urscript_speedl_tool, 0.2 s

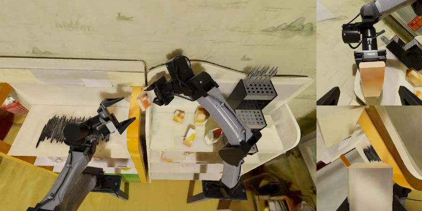R -23 558 412, -73 65 23, 46 71 -54, 47. L -104 530 321, 90 -27 34, 42 74 -52, 88. Camera 910, 2 84 54, 100 -2 0

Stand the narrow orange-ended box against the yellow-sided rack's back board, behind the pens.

speedl(in_tool([0.001, 0.003, -0.002, 0.01, -0.02, 0.02]), a=5) # right
rq_move(251) # right
speedl(in_tool([0.002, 0.001, -0.001, 0.00, 0.00, 0.00]), a=5) # left
rq_move(13) # left
